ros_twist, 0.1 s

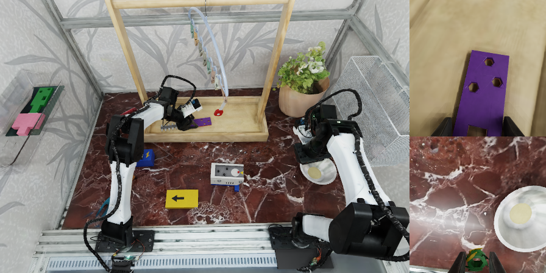R 231 -327 160, 20 1 -98, 17 -98 2, 21. L 507 69 33, 23 -65 -73, -95 -32 -1, 48. Camera -145 2 867, 56 1 -83, -2 -100 -3

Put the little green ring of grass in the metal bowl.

right_twist: {linear: {x: 0.005, y: -0.121, z: -0.076}, angular: {x: -0.01, y: 0.01, z: -0.53}}
right_gripper: {position: 0.017}
left_twist: {linear: {x: 0.000, y: 0.000, z: 0.000}, angular: {x: 0.00, y: 0.00, z: 0.00}}
left_gripper: {position: 0.008}
